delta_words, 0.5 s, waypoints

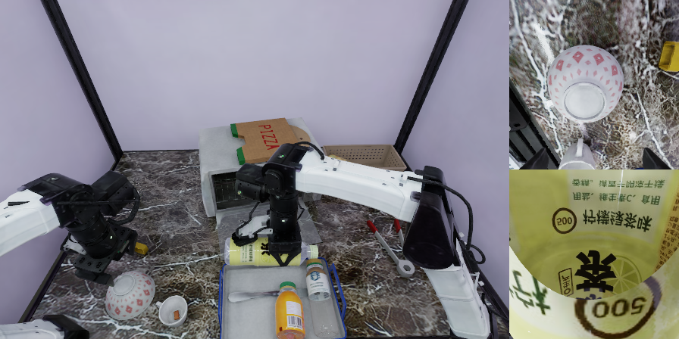R 56 560 346, 2 99 -15, -2 15 99, 54. L -311 560 312, -1 100 4, 25 -3 97, 72. Camera 684, -1 66 75, 100 2 0

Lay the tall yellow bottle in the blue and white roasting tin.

R left 7 down 4 near 7 tipnear 1 ccw 2 close 40 L left 10 down 3 near 7 tipnear 2 cw 1
